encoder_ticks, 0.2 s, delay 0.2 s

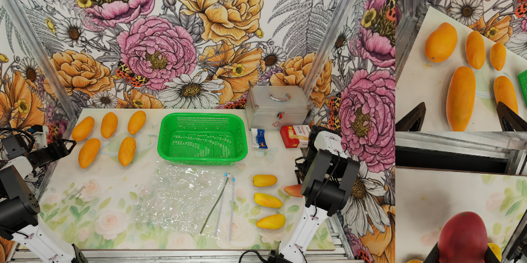R joints -26 118 91 -81 8 59, 274 -469 61, -32 1 -95, -94 -9 32, 43. L joints 35 106 68 -9 43 1, 438 470 122, 80 -27 -53, 2 -87 49, 89. Camera -136 -47 878, 65 -2 -76, -1 -100 1
1749,3394,3085,1129,2139,2715,43,2448,3253,2817,1945,2534,2059,89

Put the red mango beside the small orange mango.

1732,3420,3069,1144,2146,2756,0,2448,3253,2817,1945,2534,2059,88
